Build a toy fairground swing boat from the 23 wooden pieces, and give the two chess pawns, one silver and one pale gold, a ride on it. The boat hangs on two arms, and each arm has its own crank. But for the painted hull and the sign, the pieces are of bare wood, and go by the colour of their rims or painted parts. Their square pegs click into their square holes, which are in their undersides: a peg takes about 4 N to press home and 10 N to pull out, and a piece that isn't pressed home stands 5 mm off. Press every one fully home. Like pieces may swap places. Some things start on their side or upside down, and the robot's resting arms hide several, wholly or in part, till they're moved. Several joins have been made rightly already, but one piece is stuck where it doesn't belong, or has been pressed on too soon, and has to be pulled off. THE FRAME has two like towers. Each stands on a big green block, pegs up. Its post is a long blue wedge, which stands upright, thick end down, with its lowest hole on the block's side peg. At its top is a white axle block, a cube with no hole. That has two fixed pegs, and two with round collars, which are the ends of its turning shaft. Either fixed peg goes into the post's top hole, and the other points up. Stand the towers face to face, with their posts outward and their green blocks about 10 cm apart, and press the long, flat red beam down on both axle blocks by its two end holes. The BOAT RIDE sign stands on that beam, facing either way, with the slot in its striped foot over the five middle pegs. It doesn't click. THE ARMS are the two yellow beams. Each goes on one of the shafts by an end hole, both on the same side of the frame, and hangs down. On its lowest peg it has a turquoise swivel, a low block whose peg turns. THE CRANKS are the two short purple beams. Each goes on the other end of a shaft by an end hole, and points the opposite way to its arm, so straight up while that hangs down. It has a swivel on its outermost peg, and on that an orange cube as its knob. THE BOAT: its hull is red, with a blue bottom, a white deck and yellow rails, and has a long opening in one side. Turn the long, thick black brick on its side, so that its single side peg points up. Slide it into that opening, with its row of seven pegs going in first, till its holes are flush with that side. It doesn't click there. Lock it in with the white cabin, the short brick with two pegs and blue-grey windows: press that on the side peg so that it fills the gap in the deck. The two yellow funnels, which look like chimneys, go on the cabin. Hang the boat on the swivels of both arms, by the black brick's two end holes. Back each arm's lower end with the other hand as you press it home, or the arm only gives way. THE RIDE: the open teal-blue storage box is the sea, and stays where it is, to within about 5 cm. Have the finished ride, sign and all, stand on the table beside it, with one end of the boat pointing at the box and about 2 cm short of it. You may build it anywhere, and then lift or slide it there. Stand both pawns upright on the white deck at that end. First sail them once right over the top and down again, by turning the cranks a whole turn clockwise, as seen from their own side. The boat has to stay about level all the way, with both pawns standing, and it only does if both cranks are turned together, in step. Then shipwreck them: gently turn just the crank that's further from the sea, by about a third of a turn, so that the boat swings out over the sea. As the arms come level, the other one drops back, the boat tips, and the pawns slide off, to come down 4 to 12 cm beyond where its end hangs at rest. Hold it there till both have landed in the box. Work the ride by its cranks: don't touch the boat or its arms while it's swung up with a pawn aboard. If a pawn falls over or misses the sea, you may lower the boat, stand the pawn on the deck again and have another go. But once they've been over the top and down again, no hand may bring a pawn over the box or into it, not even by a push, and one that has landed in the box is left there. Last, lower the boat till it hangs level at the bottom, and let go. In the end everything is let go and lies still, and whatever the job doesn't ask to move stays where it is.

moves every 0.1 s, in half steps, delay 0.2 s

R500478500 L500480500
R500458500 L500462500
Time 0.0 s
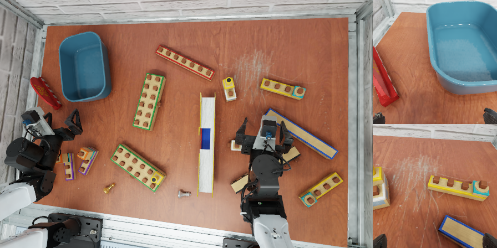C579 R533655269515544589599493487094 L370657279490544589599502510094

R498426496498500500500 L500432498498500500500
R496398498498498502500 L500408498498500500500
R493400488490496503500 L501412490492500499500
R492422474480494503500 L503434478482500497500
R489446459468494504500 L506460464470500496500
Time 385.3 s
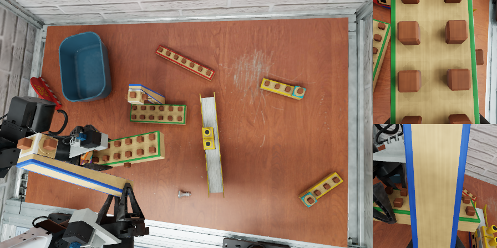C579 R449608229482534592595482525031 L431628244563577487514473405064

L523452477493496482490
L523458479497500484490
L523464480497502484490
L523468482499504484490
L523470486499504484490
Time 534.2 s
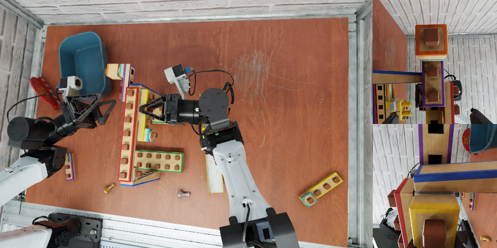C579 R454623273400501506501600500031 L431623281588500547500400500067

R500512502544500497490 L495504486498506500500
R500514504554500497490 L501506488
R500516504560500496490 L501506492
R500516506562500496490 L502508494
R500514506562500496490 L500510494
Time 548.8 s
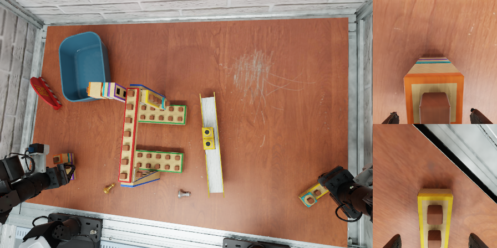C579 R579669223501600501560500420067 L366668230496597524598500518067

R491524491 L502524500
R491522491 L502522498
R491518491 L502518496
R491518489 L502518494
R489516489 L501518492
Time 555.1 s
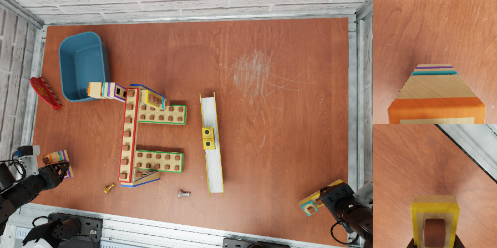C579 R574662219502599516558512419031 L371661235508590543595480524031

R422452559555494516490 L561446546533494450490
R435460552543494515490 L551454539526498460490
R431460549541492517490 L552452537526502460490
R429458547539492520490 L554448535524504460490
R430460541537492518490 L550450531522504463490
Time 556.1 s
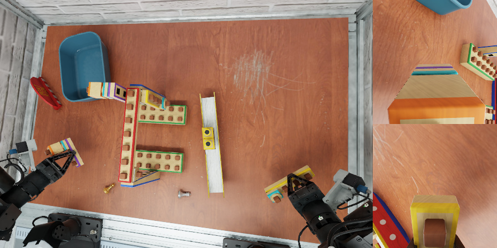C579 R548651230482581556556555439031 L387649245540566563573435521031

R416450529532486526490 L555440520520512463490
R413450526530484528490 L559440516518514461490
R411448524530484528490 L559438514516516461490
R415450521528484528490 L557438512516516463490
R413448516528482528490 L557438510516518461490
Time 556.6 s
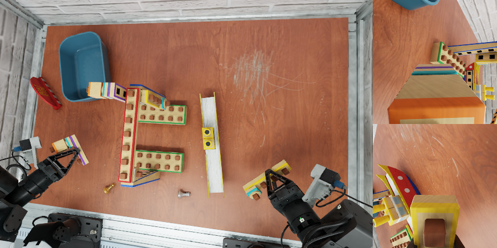C579 R533645234466569564552570452031 L397643247555552565558420514031

R413446514528480530490 L558440504514520461490
R417446513526480528490 L556442502512522463490
R414444510526478528490 L558438500512524463490
R414442508526478530490 L558436498512526463490
R420446505524478529490 L554440495512526467490
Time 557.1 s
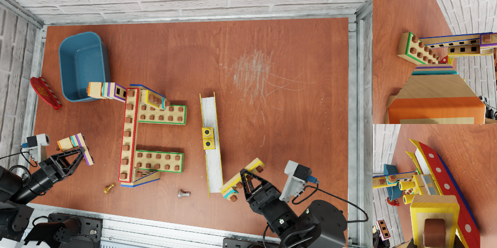C579 R517639235449555566545582465031 L406637248570537561541409508031

R418444501522476529490 L555440490510528467490
R416440499522474531490 L557440488510530467490
R424442497522476527490 L551446487510528471490
R423442491522474529490 L553446485508532471490
R419438489524472531490 L555444480508536471490
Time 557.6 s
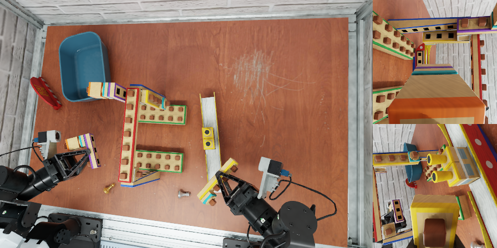C579 R502635234434544561536590475031 L415632247582524552525403504031

R429444489522474527490 L547450483508532475490
R427442485522472529490 L543452481511532477490
R425442483522468531490 L541452481511530477490
R437450484520472525490 L533460484511526483490
R435446480520468527490 L531464488511524485490
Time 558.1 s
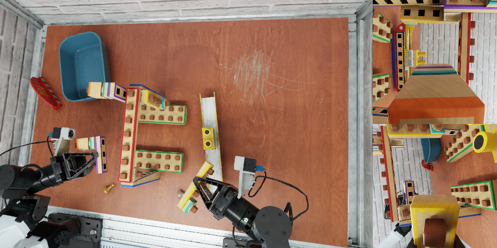C579 R487630231418529550525596485031 L424627245593511536510401505031

R432444476520466529490 L527466490513522487490
R424446467520456531490 L532472496511520489490
R426448465520456531490 L532470498513518491490
R448448473522466525490 L524466502516512493490
R458450477524468525490 L520464505518510493490
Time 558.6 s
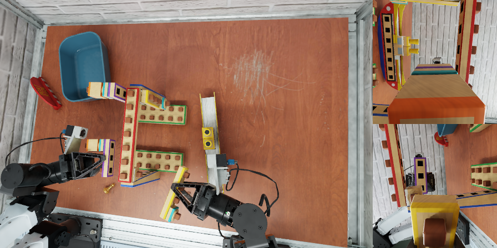C579 R475628227408519534515598488031 L429627243596505526503400507031

R463454480523468523490 L518466505516506495490
R463466486521470521490 L516472505514506495490
R465466490521472519490 L514472507512504495490
R478454493523480517490 L509474511512502497490
R480450497525486514490 L509474511512500497490
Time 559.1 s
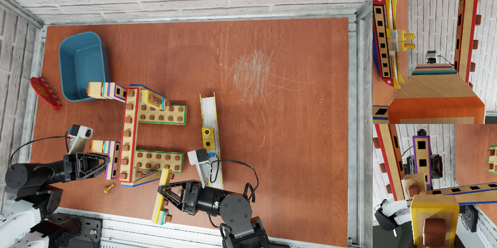C579 R466629225402509516508599489031 L433626242598503521502400506031

R480448499525488514490 L509474511514500497490
R478458501521490511490 L509476509512502497490
R478466503519492509490 L507478510512502497490
R480464501519494509490 L505476510512502497490
R482466501519494509490 L505478510512502497490
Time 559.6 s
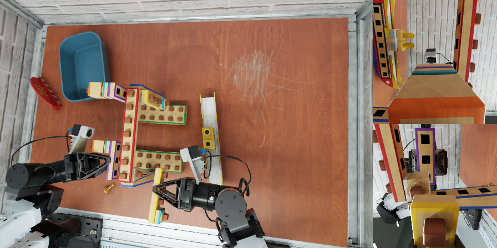C579 R463628225401505510504600492031 L434626242598503520501400506031

R484466503517496509490 L505478510512502497490
R486466505517496509490 L505478510512500497490
R486466503517498509490 L505476510512500497490
R490466503517498509490 L505476510512500497490
R492466503516498507490 L505476510512502497490
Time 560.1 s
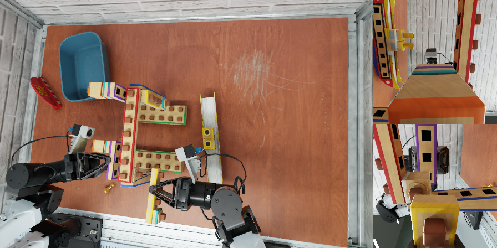C579 R461628225400504507504600493031 L434626242598503520501400506031

R492468505514498507490 L505476508512502497490
R492470505514498507490 L505476508512502497490
R494470502514498507490 L505476510512502497490
R494472502514498507490 L505476510512502497490
R494470502514498507490 L505476510512502497490
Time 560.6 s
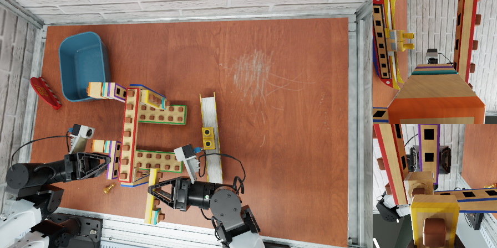C579 R460627225400503507503600494031 L434626242598503520501400506031

R494472502514498507490 L505478510512500497490
R494472502514498507490 L505478510512500497490
R494470502514498507490 L505480508512500497490
R494470502514498507490 L504484506510502497490
R494470502514498507490 L504484506508502497490
R494470502514498507490 L504486506508502497490
R494470502514498507490 L502484506508500497490
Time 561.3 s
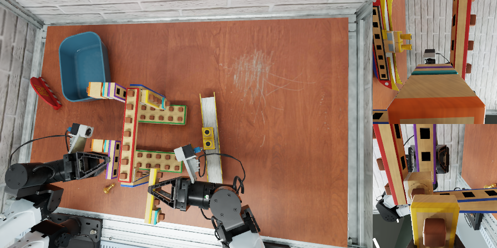C579 R460627225400503507503600493031 L434625242598502520501400504031

R494474502512498505490 L502484506508500499490
R496482500508498503490 L502486504508502499490
R498490498 L502486504508502499490
R500494496 L502484504508502497490
R500494496 L502484506508500499490
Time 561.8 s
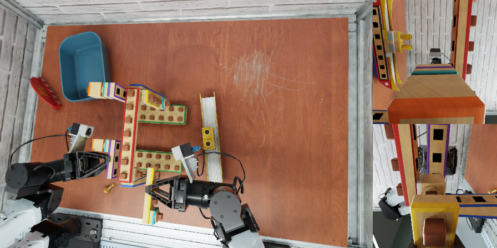C579 R460624226400501507501600498031 L434625243598502520501400505031

R500496498 L502484506508500499490
R500496498 L502486506508500499490
R498494498 L502484504510500497490
R500494498 L502484504510500497490
R498494498 L502484504510502497490
R500496498 L502486502508502499490
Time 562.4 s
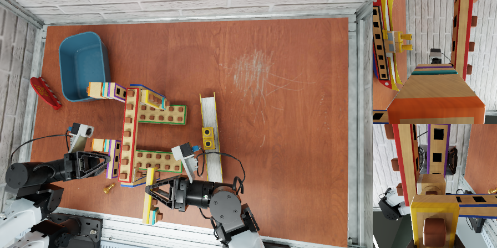C579 R460624226400501507501600498031 L434625243598502520501400505031

R500496498 L502488502508502499490
R500496498 L502488504506500500490
R500496498 L502486504508500499490
R500494498 L502488504508500499490
R500496498 L502486504508502499490
R500496498 L502486504508502499490
R496496496 L502486504508502499490
R492496497 L502486504508500499490
R490496495504500502490 L502486504508500499490
R492496499 L502488504508500499490
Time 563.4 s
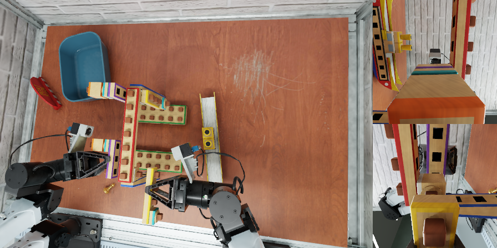C579 R459624226400501506501600498031 L434625243598502520501400504031

R492496503 L502488502508500499490
R492498503 L502488502508500499490
R492500505 L502488502508502499490
R492502505 L502488500508502499490
R494502506 L502488502506502500490
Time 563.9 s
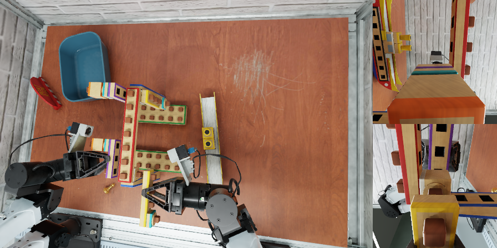C579 R457623224400500505500600500031 L434624243598502520501400504031

R494502506 L502490502506500500490
R496502506 L502490502506500500490
R498500506 L502490502506500498490
R498502506 L502490500506500500490
R498502504 L502490500506500500490
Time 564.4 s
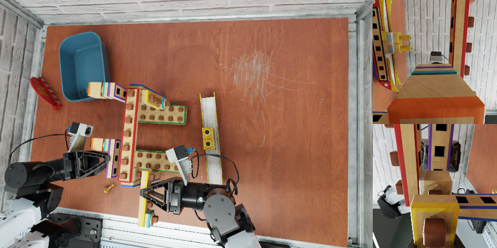C579 R457623224400500505500600500031 L434624243598502520501400504031

R498502504 L502490500506502500490
R498502504 L502490500506502500490
R498502504 L502490500508502497490
R500502504 L502490500508500497490
R500502504 L502490502506500500490
L502492502
L502492500
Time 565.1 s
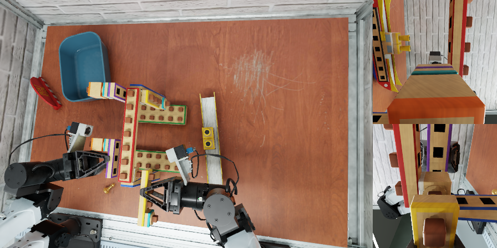C579 R457623225400500506500600500031 L434624243598501520501400503031

L502492500
L502490500506502498490
L502488500508502497490
L502488500508500497490
L502490502506500500490
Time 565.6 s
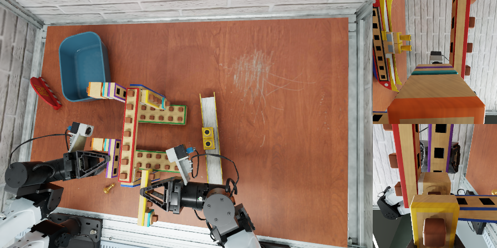C579 R456624225400500506500600500031 L434624243598502520501400504031

L502492502
L502492500
L502492500
L502492500
L502490500506502500490
